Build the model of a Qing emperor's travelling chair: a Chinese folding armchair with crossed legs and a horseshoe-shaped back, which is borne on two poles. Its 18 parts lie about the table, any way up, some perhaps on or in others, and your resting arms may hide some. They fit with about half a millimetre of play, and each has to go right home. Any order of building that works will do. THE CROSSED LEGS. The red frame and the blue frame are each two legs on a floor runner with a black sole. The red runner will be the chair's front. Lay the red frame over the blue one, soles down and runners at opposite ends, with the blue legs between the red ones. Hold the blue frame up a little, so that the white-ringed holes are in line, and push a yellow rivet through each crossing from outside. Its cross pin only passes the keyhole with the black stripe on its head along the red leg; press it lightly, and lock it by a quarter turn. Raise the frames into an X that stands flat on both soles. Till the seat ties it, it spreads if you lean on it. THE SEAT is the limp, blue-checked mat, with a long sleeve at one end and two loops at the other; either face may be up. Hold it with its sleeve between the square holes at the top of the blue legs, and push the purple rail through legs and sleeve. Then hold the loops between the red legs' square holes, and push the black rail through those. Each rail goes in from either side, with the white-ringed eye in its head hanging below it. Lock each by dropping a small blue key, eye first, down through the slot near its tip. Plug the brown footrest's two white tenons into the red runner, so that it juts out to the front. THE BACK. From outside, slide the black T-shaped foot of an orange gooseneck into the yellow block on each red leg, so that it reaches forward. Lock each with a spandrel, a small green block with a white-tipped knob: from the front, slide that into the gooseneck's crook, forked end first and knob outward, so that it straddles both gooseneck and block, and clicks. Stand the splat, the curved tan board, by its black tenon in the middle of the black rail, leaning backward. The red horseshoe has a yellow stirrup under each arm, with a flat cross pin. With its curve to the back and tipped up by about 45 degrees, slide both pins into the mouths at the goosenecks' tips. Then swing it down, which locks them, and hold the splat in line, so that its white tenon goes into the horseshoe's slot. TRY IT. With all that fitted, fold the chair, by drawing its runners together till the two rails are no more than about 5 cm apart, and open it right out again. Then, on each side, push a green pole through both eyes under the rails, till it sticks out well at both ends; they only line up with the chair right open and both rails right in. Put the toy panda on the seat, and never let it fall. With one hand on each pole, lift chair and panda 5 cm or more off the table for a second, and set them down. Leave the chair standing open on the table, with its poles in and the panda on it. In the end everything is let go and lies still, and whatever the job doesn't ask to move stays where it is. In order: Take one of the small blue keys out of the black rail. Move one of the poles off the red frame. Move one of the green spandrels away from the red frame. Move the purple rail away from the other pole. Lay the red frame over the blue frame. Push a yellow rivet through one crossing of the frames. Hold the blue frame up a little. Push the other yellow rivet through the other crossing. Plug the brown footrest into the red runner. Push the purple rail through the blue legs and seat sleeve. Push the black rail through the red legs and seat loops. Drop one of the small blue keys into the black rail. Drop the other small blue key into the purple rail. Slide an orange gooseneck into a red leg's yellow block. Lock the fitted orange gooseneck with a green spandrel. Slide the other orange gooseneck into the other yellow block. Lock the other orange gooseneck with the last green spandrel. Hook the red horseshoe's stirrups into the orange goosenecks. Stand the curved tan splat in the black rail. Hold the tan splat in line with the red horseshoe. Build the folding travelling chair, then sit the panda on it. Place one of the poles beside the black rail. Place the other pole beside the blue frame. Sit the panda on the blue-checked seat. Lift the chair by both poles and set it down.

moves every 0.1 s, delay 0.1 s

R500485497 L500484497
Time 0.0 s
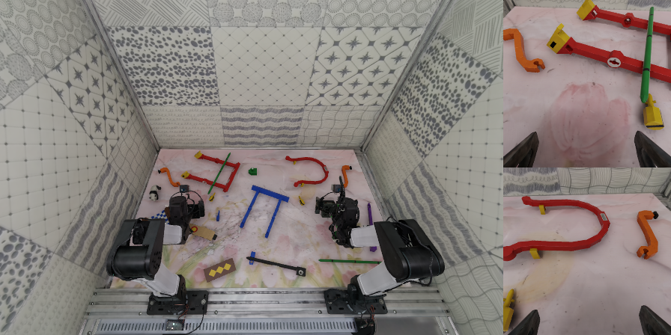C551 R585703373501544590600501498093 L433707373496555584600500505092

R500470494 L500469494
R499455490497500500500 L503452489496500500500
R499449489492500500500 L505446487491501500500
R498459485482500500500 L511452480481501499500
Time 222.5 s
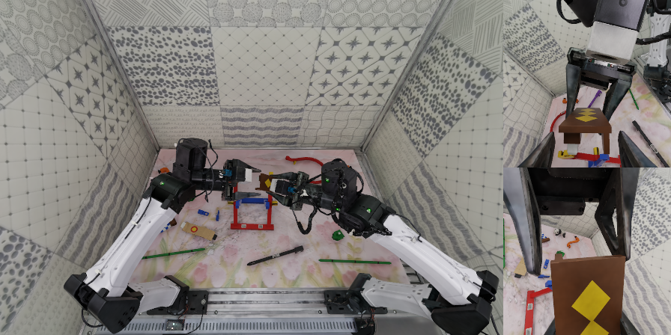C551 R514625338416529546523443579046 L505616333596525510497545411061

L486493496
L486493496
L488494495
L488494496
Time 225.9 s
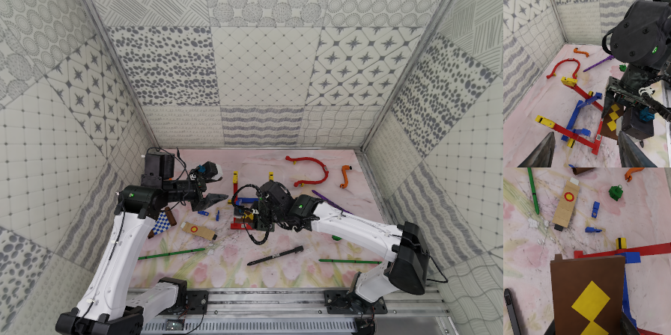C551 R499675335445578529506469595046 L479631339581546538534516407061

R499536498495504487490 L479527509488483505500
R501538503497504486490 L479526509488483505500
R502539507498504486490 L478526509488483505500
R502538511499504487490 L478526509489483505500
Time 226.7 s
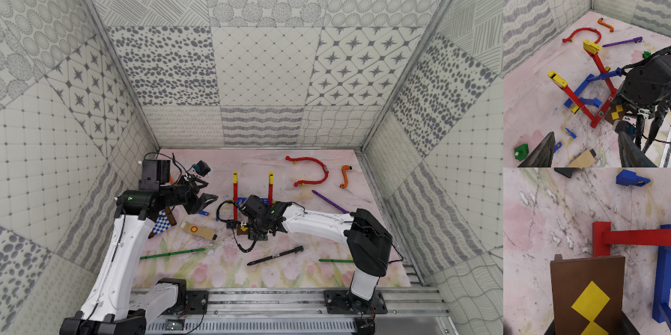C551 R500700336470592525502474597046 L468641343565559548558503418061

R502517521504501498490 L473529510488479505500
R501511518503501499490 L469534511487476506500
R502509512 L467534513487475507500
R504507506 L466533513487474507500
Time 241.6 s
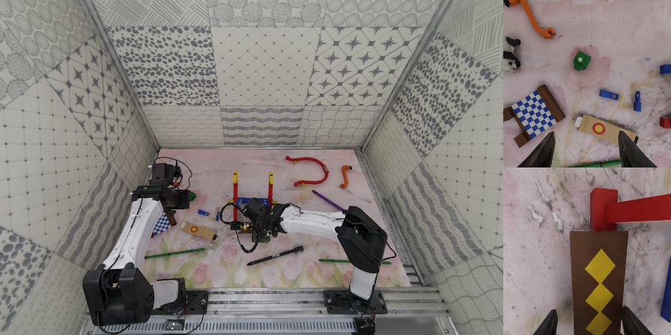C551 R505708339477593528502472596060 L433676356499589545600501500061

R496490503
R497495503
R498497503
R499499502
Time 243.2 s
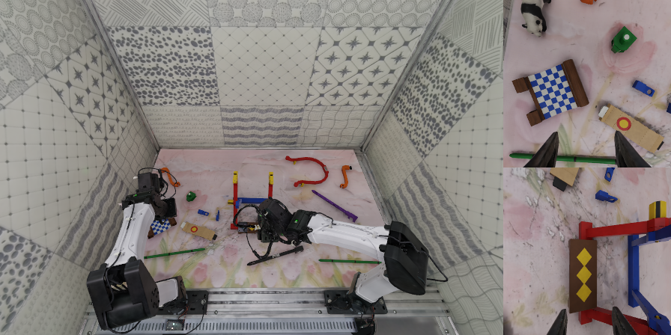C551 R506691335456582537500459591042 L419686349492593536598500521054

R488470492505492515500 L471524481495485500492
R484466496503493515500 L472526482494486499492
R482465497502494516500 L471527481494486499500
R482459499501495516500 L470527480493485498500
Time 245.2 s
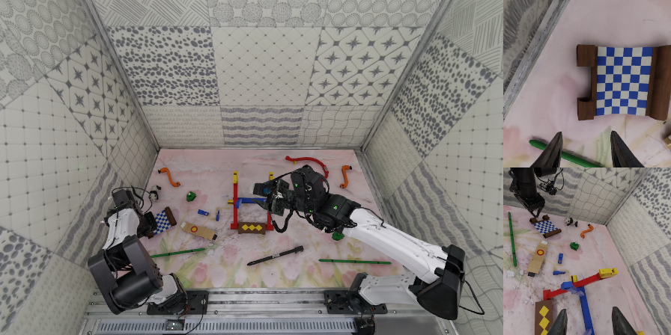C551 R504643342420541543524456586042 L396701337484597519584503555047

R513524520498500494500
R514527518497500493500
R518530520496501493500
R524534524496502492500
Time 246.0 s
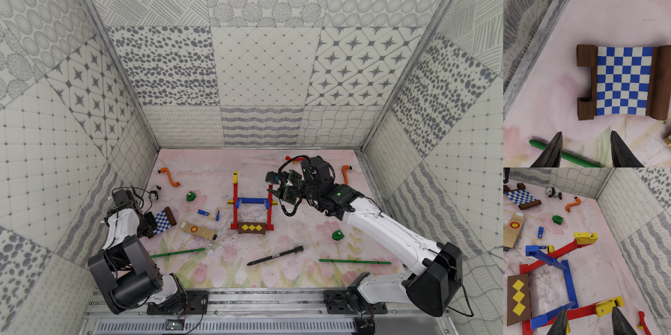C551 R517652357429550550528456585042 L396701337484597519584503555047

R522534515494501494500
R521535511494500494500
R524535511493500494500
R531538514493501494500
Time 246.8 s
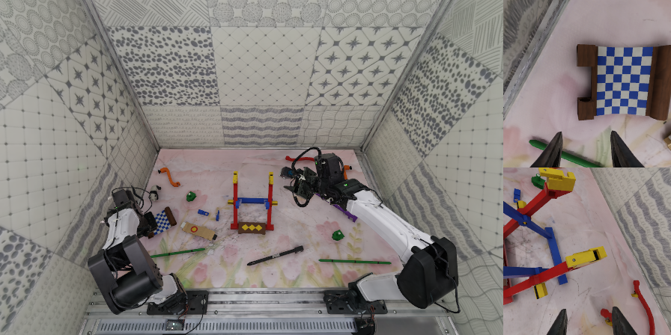C551 R534662367439560552533459585042 L396702337484597519584503555047

R525532506492500497500
R525533503492500497500
R527533501492500498500
R534537502491501498500
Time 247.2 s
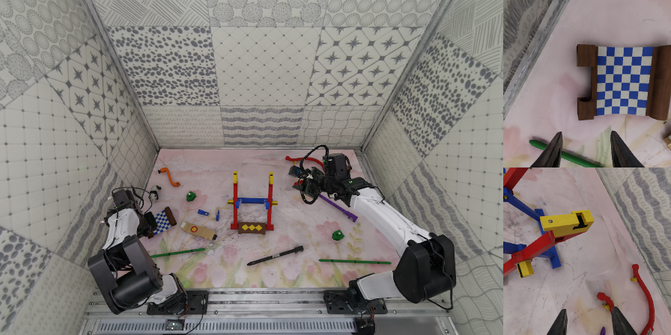C551 R545668371444564552536462585042 L396702337484597519584503555047

R526532501491500498500
R525532499491500499500
R528531497491500500500
R534533497490501500500
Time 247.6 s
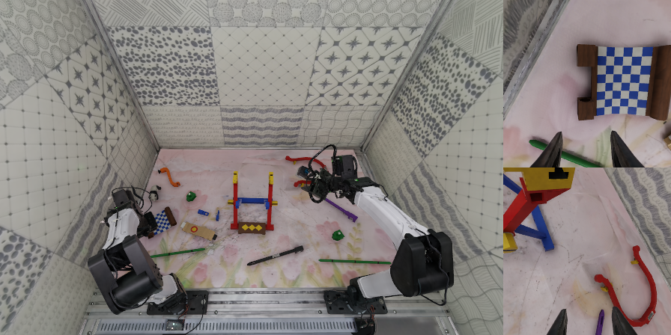C551 R555674373449568552540466585042 L396702337484597519584503555047

R526530496491501500500
R524531492491500501500
R527532490491500502500
R534534490489501503500
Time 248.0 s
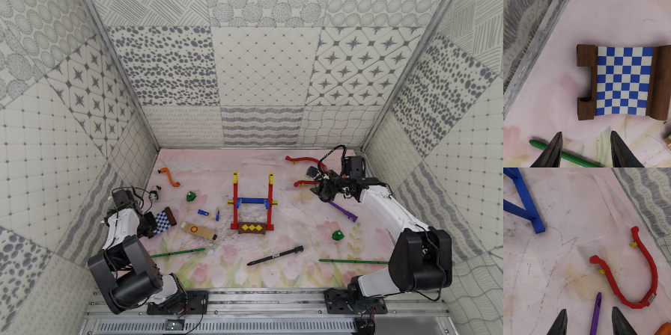C551 R565678373452572551544469584042 L396702337484597519584503555047

R526530491491501502500
R523529488491500503500
R525528485491501504500
R532531484490502505500
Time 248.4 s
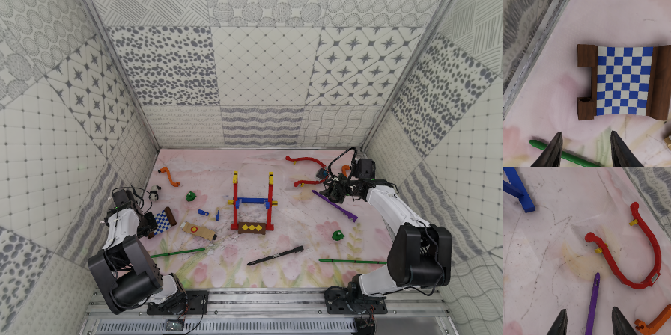C551 R576683373456574550549473583042 L396702337484597519584503555047

R524529486491501505500
R521529483491501506500
R522528480491501507500
R528529478490503508500
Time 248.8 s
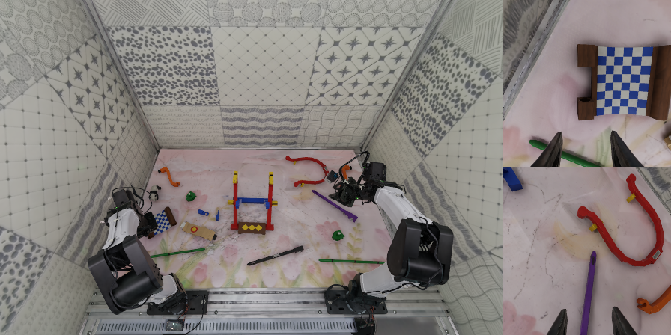C551 R587688371458576549555478581042 L396702337484597519584503555047

R521526481492502507500
R518525478492501509500
R519525475493502510500
R523526474492503511500
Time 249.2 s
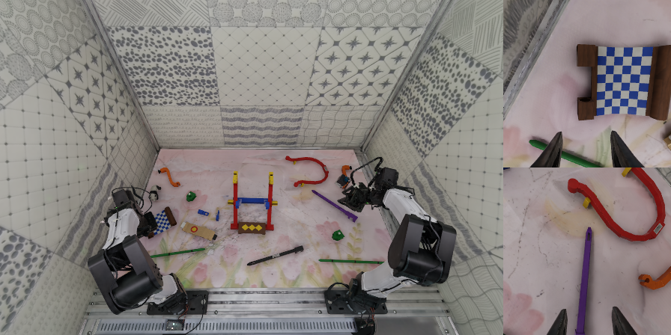C551 R597693367459577548561484578042 L396702337484597519584503555047

R517524476493503510500
R509521478494501510500
R505518478495501510500
R505517479496501511500
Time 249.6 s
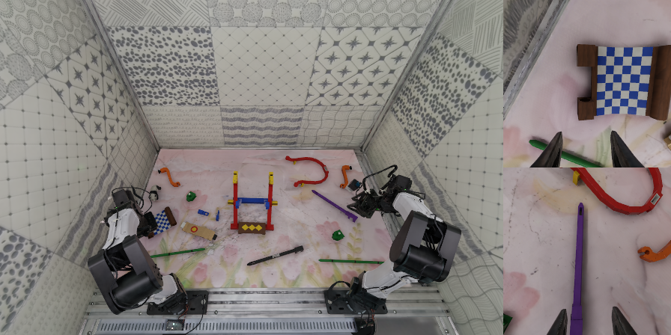C551 R606696363460578548566488574042 L396702337484597519584503555047

R504517480495501510500
R501516482496500510500
R497514484496500510500
R497513485497500510500
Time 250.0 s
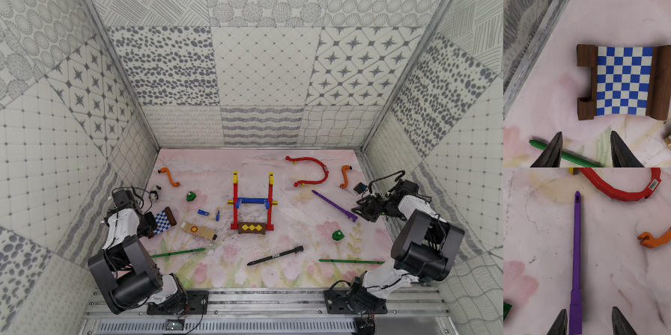C551 R610698360459577549569491572042 L396702337484597519584503555047

R496514485496500509500
R496514485496500509500
R496514485496500509500
R494513486497500509500
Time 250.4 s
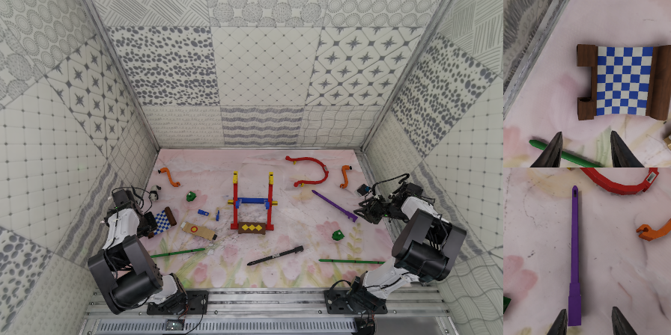C551 R613699358459577549571493570042 L396702337484597519584503555047

R492512488497499509500
R490511490497499509500
R490510491497499508500
R490509491497499508500
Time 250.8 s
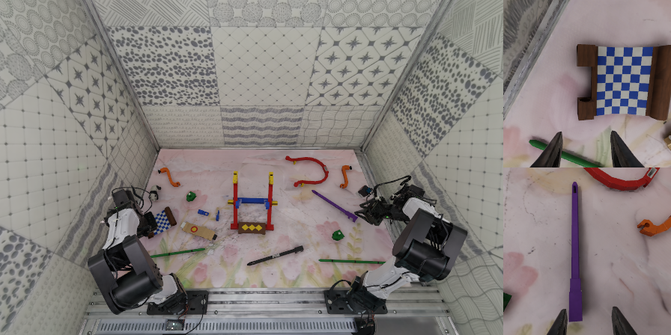C551 R614700357458577549571494570042 L396702337484597519584503555047

R490509491498499508500
R491508492498499507500
R494505494499499505500
R497501498
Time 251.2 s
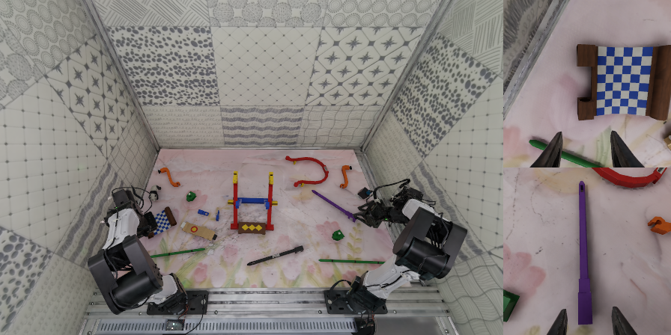C551 R612702355454575547571499570042 L396702337484597519584503555047

hold
hold
hold
hold
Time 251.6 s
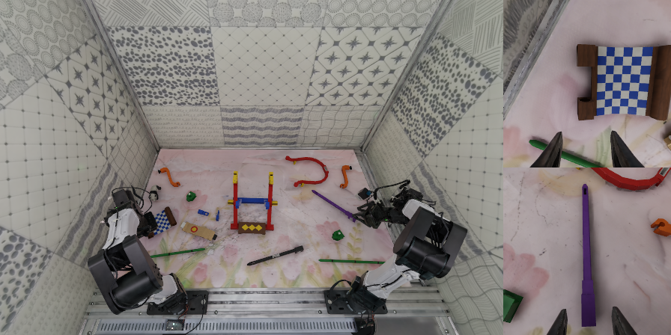C551 R611702355452574547570500571042 L396702337484597519584503555047

R501509499 L499509502
R502516498499500499500 L497516503
R503519499 L497520503
R505517501 L495516506
R506511504501500497500 L494509508503500503500
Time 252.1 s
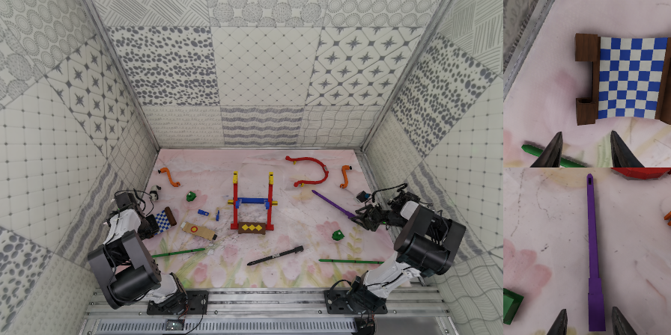C551 R610707353451574545570503571042 L397707336486598516584503555047

R506509504501500497490 L494507508503500503490
R506508504501500497490 L495507507503500502490
R505509503501500497494 L495507506502500502495
R504509502501500497500 L495508506
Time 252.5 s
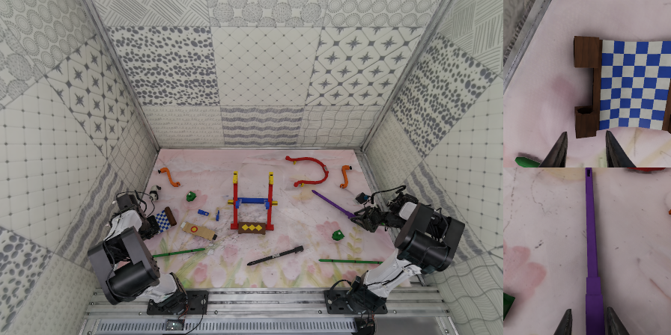C551 R611709354451574545570503571033 L396710337485597517584503555037

R505509502501500497500 L495507506
R505507503501500497500 L496506505
R505505503501500497500 L496503504
R505503502501500497500 L496501503
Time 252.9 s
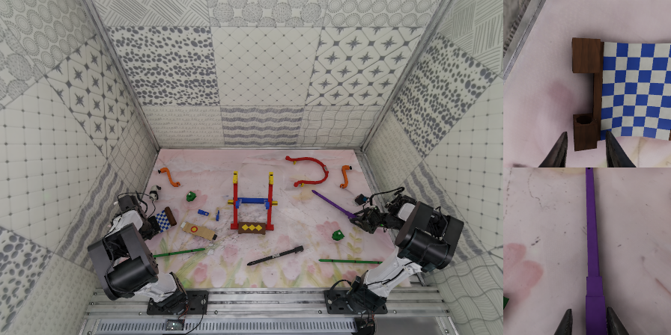C551 R611712354451574545570503571032 L396712337485597518583503555037

R504502502501500497500 L497500503
R504502502500500497500 L497500502
R504502502 L498500502
R504501501 L498500502
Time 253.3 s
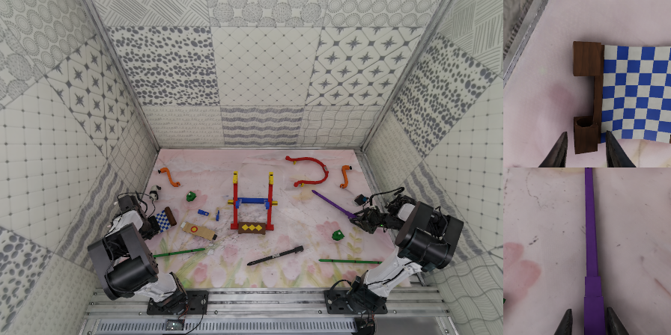C551 R611712354451574546570502571032 L395712338485597519583503555037

R503501501
R502501501
R502500501
hold
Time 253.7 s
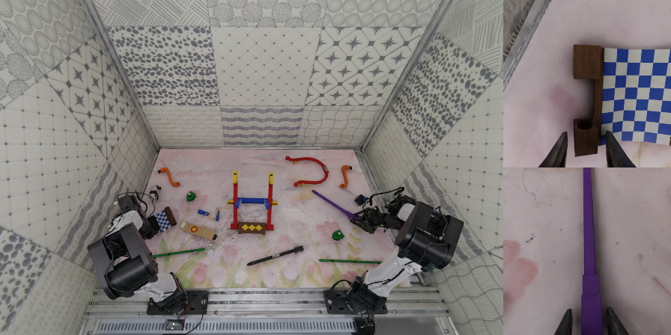C551 R612713354452575546570501571032 L395713338484597519583503555037

R501499501500501500467 L500500500500500500463
R500499501501501500468 L500500499500500500463
R500499501501500500485 L500500499500500500480
R500499501501500500485 L500500499500500500480
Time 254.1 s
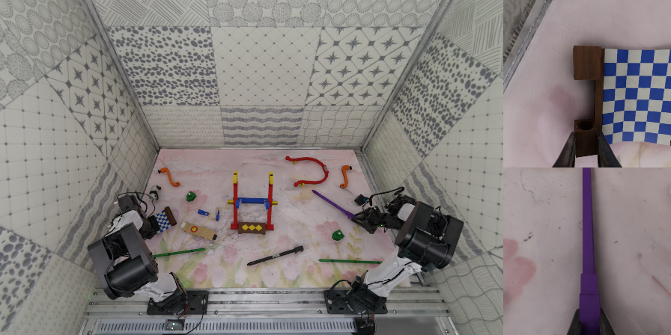C551 R612713354453576545570501571016 L395712338484597519583503555021

R499499500500500501485 L500500500500500500480
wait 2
R499489500 L500490500
R499479500 L500480500
R499469501 L500470500
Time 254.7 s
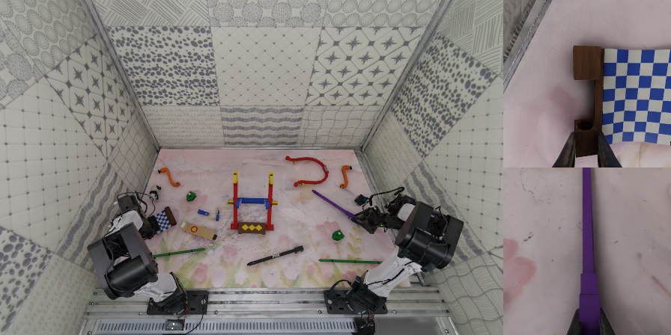C551 R612713354453576545570501571016 L395712338484597519584503555021

R500462502 L499461502
R500470501 L499468502
R498482498 L500480501
R497492497 L501490499
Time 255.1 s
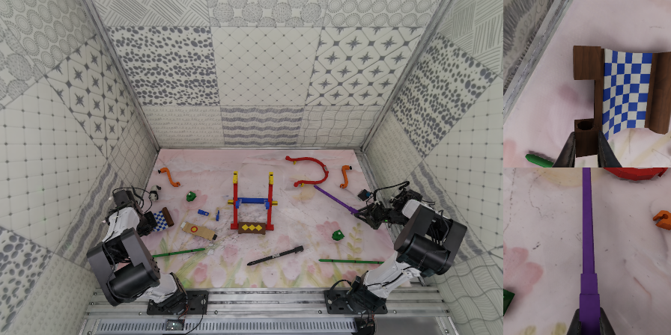C551 R613705355454576546570500571016 L394705339484597520584503555021

R498494498 L500492500
R499493500 L499491502
R500493501 L499491503
R500493501 L498492503
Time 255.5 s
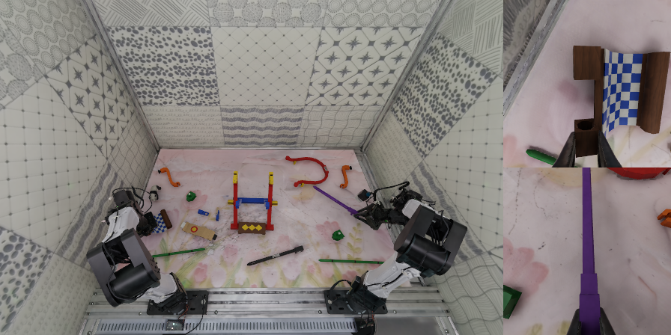C551 R612705354452576545570502571016 L395705338485597518584503555021

R501494502 L498493503
R501495502 L499495502
R501497502 L499497501
R500499501 L500499501
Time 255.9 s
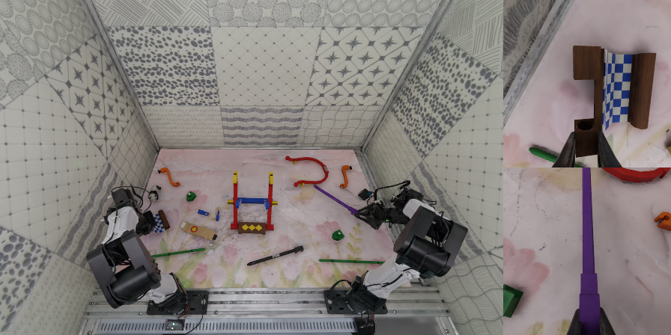C551 R612703354453576545570501571016 L395703338484597519584503555021

hold
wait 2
R488491497500493500490 L500486500
R477483494499486501490 L500472500
R468475491499480501490 L500461500
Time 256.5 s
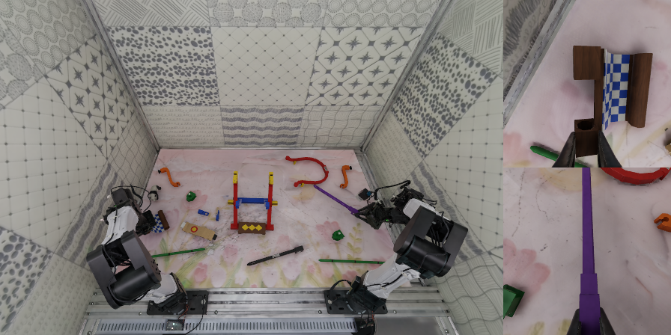C551 R611702354452576544569501572016 L395701338484597519584503555021

R461472489499476502490 L502458498
R457474484497475503490 L513461496497505499490
R456475482496474504490 L523464495496511499490
R456474481496474504490 L534470496495518500490
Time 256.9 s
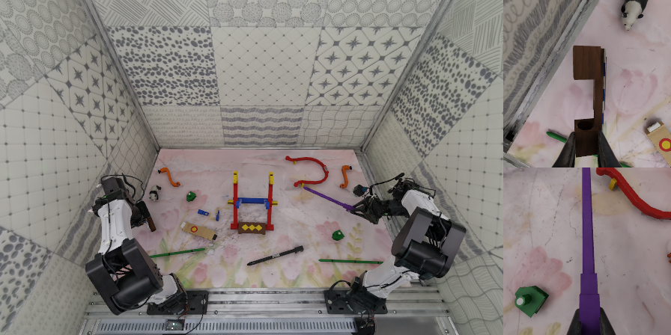C551 R602693353443575534552500586016 L394686340482596523584503554021

R457473480496475504490 L540474497496523501490
R458474479496475505490 L542478498496525502490
R458474479495475505490 L541479499496526503490
R459474479495476506490 L540478500497526503490
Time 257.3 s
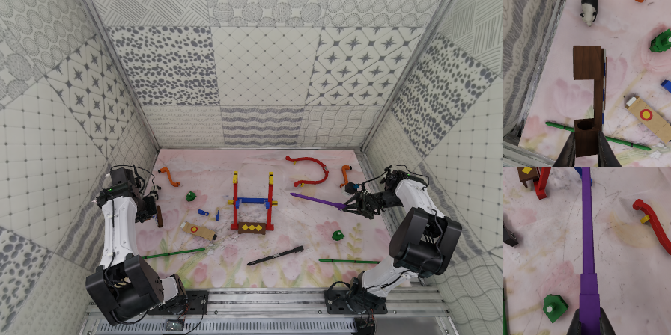C551 R590684351436574519529501596016 L406676341485595526594506534021

R460476479494476506490 L539478501497526504490
R464486481493483505490 L538478501498526504490
R466494485492488504490 L538478501498526504490
R477501488493494503490 L537478501498526504490
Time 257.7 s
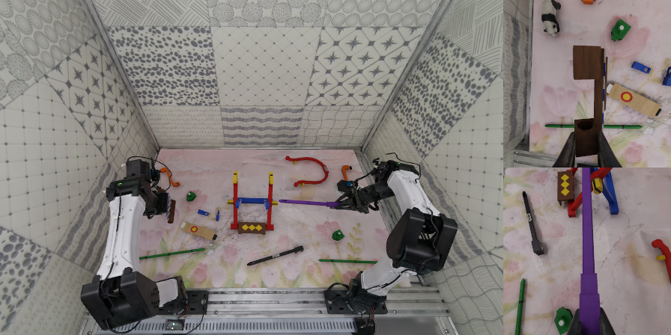C551 R579675348431572505507501600016 L419667343488595529599510507021

R487502492494497502490 L537478502498526504490
R495503494494500502490 L537479502499526505490
R496503494494500501490 L537482502499526505490
R496503494494500501490 L537486503498526505490
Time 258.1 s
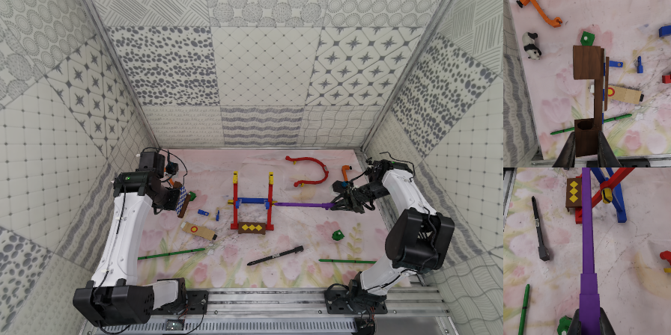C551 R575675347430571501503502600016 L432658344493594535597515480021

R497503494495500501490 L537487505498526505490
R497503495495500501490 L537489506498526505490
R497504496496500501490 L537489506499526505490
R498504497497499501490 L537491505499526506490
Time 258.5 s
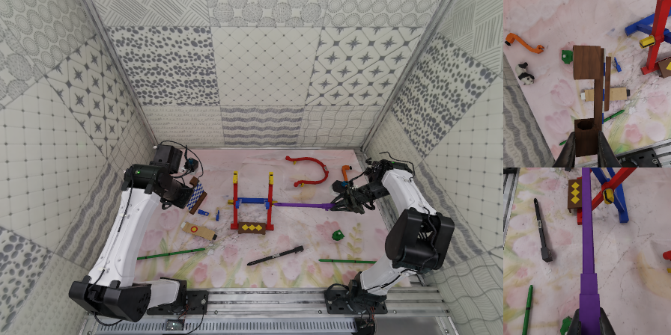C551 R575675346430571500504503600016 L442652345498593537589519458021

R499504498 L537492506499526506490
R500503499 L538494507499526506490
L538495507500526506490
L539496507500526505490
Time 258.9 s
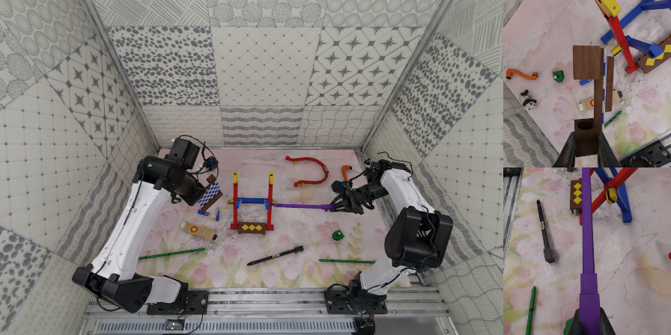C551 R574676346429570498503507600016 L456647346505592539571524434021

L539496507501526505490
L540495508502527505490
L541496508502527505490
L541496507502528505490
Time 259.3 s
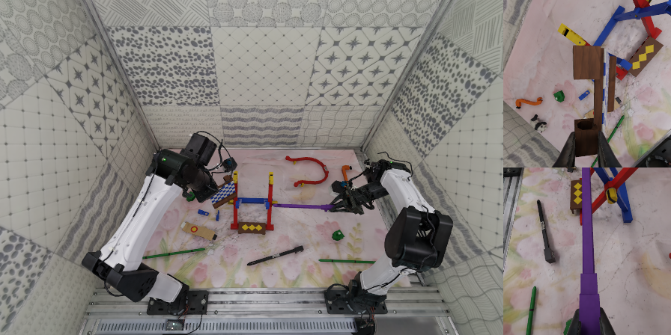C551 R574676346429570498503507600016 L468643348511591540551529419021

L542497507502528505490
L542497507502528505490
L541498506502526505490
L532501504500520503490
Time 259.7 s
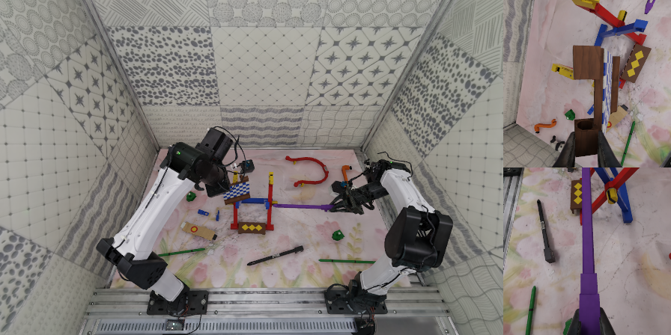C551 R574676346429570498503506600016 L480640350517590541526536410021

L528502502499518503490
L525503501499516502490
L526503501499516502490
L524505500499515501490
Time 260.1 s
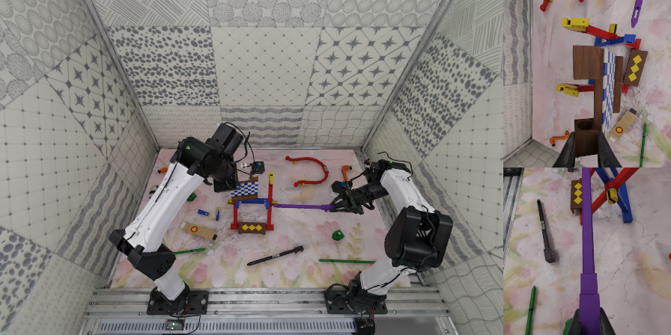C551 R574676346429570498503506600016 L486637351520589541510539409021

L520506500498512501490
L517510500498509500490
L515513500497507500490
L514516500497506500490
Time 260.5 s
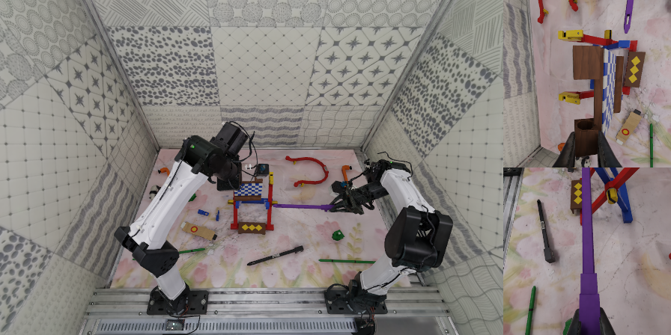C551 R574676346429570498503506600016 L489637351522589540502541409021

L514517501498505499490
L515516501498505499490
L514510501499505497490
L512503500500504496490
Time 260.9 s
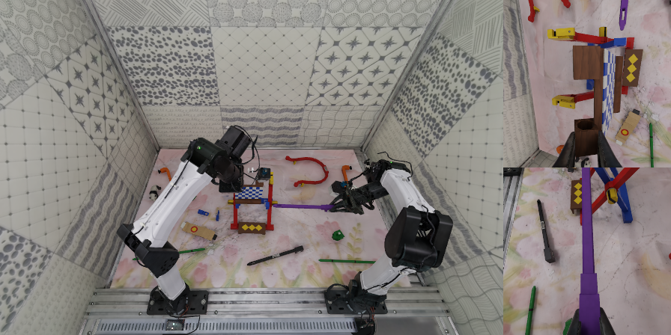C551 R574676346429570498503506600016 L490642352521590537499538408021

L511502499500504497490
L509502498500503497490
L509502498500503497490
L509502498499503497490
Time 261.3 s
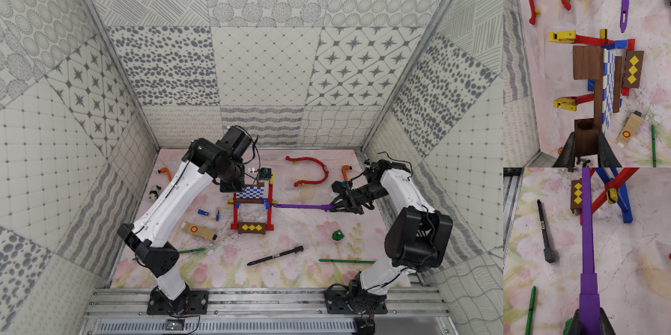C551 R574676346429570498503506600016 L491642352522590538498539408021

L508501498499503497490
L506501499
L503501499
hold
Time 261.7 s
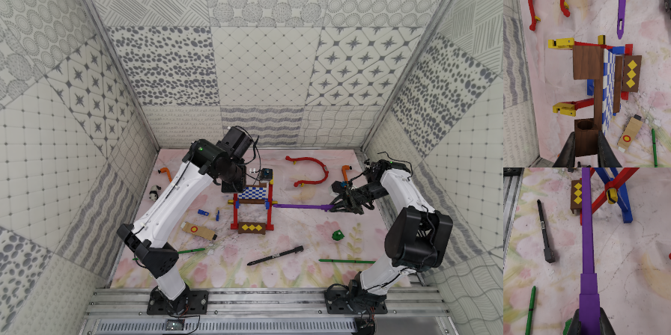C551 R574676346429570498503506600016 L493642352525590537497539408021

hold
hold
hold
L499504501
L498507502500499500490
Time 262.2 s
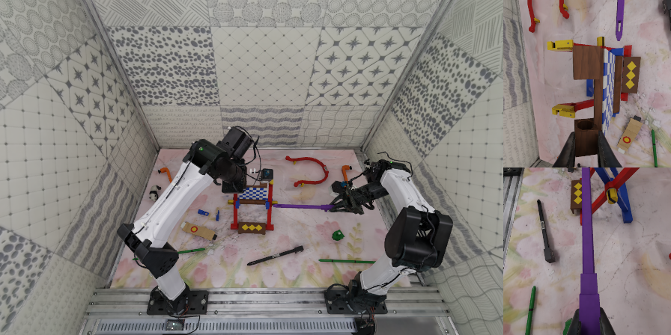C551 R574676346429570498503506600016 L493642351525590536496538408021

L498510502
L499510503
L500505504
L500503504
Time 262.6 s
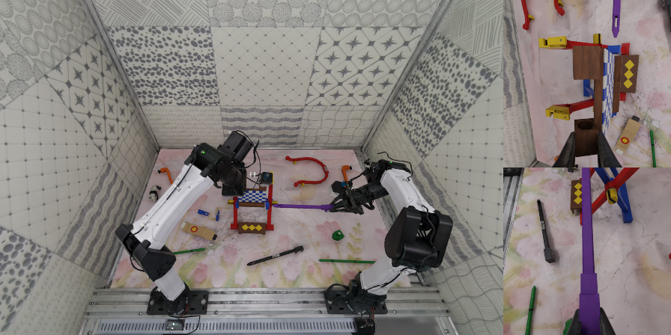C551 R574676346429570498503506600016 L493646351525590535496537407021

L500503504
L499505503
L499506503
L499506504
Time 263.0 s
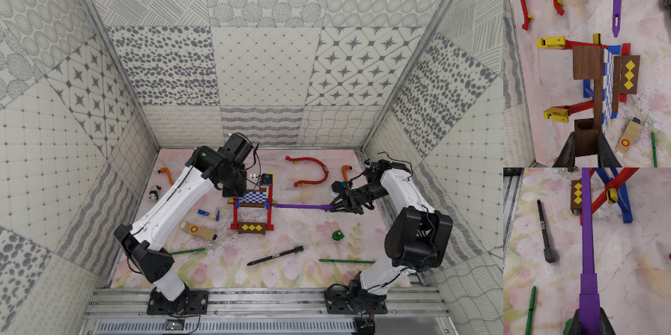C551 R574676346429570498503506600016 L493648351525590535496537407021

L499506504
L499503504
L499500503
L499498503
